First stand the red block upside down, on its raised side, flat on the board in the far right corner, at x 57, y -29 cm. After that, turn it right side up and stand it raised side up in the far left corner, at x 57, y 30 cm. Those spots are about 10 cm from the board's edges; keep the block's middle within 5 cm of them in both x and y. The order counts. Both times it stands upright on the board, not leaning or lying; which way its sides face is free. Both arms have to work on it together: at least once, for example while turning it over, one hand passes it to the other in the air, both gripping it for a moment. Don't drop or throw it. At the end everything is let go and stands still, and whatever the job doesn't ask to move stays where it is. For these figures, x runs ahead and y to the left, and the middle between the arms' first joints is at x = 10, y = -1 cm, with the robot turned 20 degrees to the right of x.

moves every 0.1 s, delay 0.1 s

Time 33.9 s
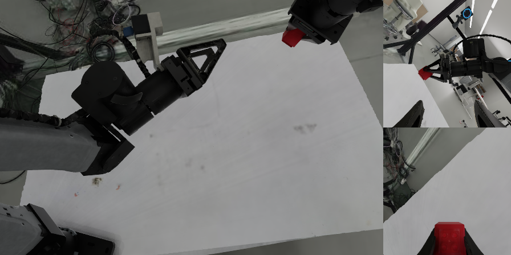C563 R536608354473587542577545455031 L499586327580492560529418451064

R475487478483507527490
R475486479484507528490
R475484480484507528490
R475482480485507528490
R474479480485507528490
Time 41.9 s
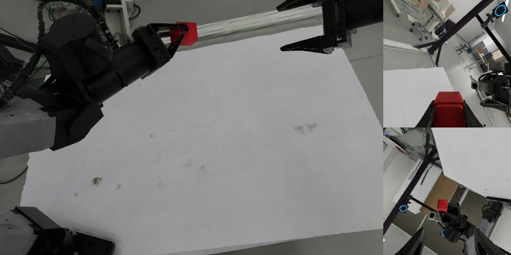C563 R524586335414546520506548413064 L479589340567523571558425469031

R500481492504498502500 L455528494487498517490
R500481493504498502500 L456524495488498517490
R500481493504498502500 L458519496489498516490
R500482495504499502500 L459516497490498516490
R501487496503500501500 L458515496491498515490
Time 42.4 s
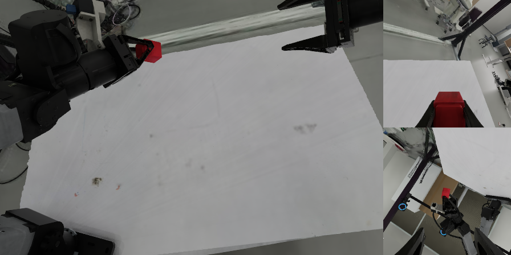C563 R523582333413545520507551414064 L459599341552549570577437486031

R501495498 L458515496491498515490
R501502500 L458515496491498515490
R500506501 L459515497491498515490
R500507502 L459516498491497515490
R500507501 L458520498490497515490
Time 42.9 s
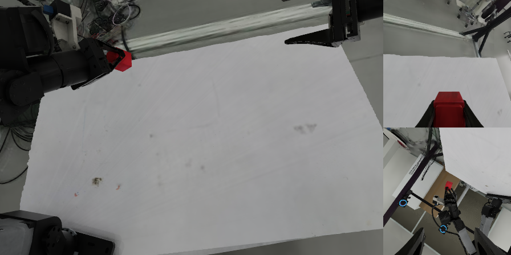C563 R524580332412544520507553415064 L444603341540562567586450496031

R500507501 L456523498490496516490
R500507501 L456523499490495516490
R500505501 L456523500490495516490
R500503502 L456523501491495516490
R500503501 L456523501491495516490
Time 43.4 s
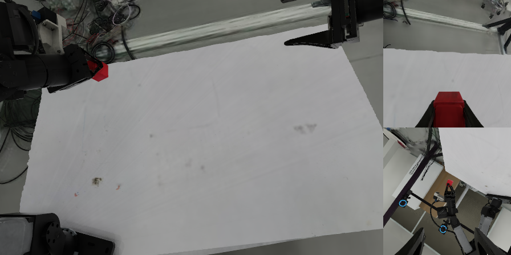C563 R524580332412544520507553415064 L426613342520577560595469508031

R500504501 L456524500491495516490
R500503501 L457525501491495517490
R500503501 L458526501491494517490
R500503501 L462526501492495515490
R500503501 L468524501494495513490
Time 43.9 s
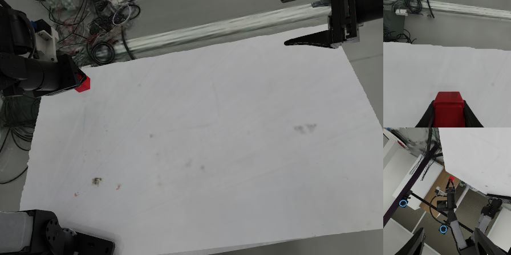C563 R524580332412544520507553415064 L412625342501586550598489516031

R500503501 L473519502496496510490
R500503501 L477514503498496509490
R500503501 L481511503499497507490
L485510502500497505490
L489510501500498503490
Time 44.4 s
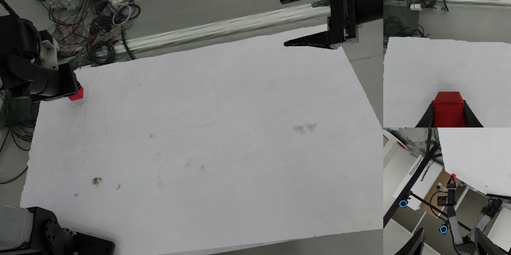C563 R524581333413544520507552415064 L407630344492588548598498518031

L491511500
L492513498
L492515496
L493516494
L494514493
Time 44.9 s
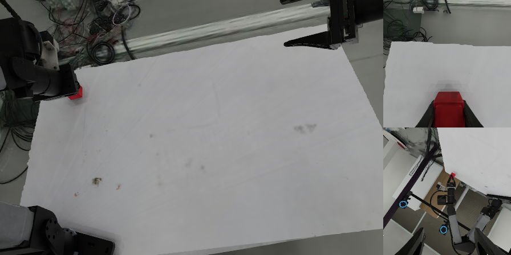C563 R524581333413544520507552415064 L405633345491587548598499519031

L495510494
L496507495
L496507494
L496507494
L496508493
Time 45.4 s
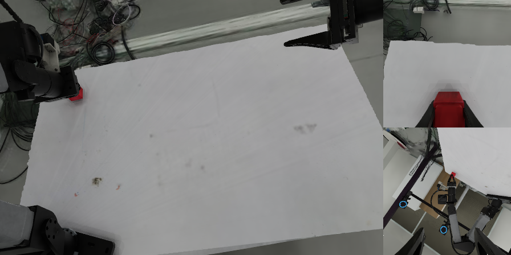C563 R524581333413544520507552415064 L405633345491587549598500519031

L497507494
L499505495
L499502498
hold
L500501498
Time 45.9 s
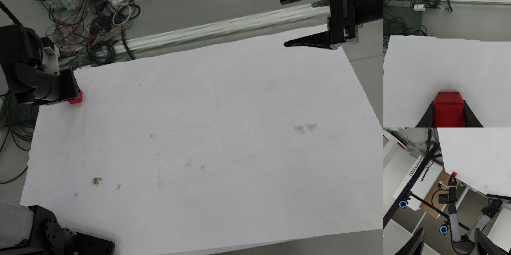C563 R524581333413544520507552415064 L404635344491587548598500520031

L500501498
L500501498
hold
L500501498
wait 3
L500501498500499500534
L500501499500499500534
L500500499500499500523
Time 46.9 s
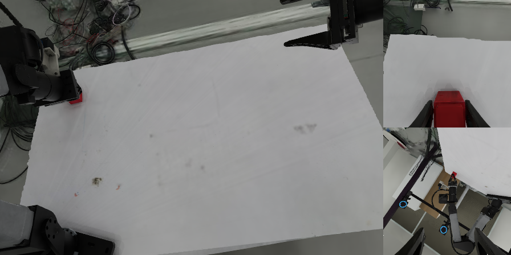C563 R524581333413544520507552415064 L404636342491588546598500520063

L500496504
L500496504
L500496504
L502482497
L503469489
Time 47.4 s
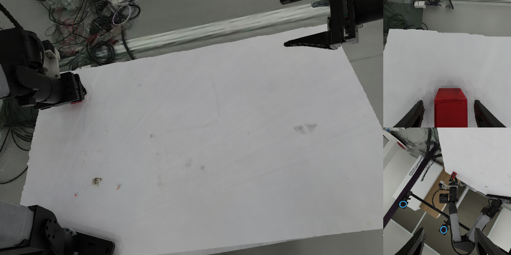C563 R524581333413544520507552415064 L404635341490588546598500521063

L505453481
L506444476
L506461481
L504480488
L503497493497501499500
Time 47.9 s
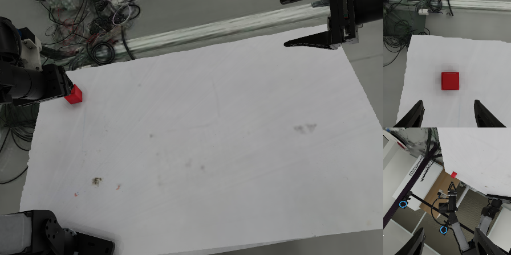C563 R524581333413544520507552415064 L405620336489586549598500522063

L502500496
L502497500
L503496502
L502496502
L502496503
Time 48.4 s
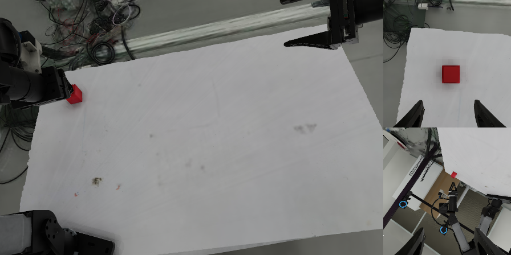C563 R524581333413544520507552415064 L405621334490588546598500522063

L501496503
L501497503
L500497502
L500498501
hold
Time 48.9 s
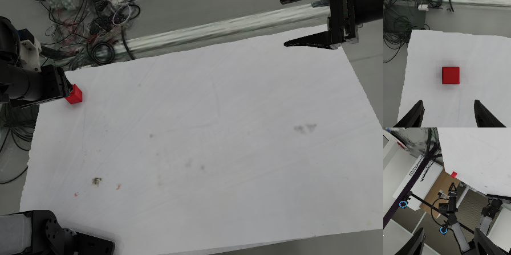C563 R524581333413544520507552415064 L405620334490588547598500522063

hold
hold
hold
hold
hold
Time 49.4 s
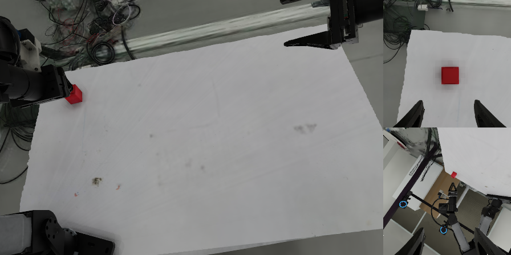C563 R524581333413544520507552415064 L405620335490588547598499521063

hold
hold
hold
hold
hold
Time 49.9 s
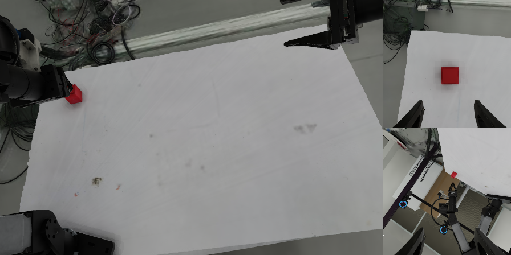C563 R524581333413544520507552415064 L405620335490587547598500521063

done
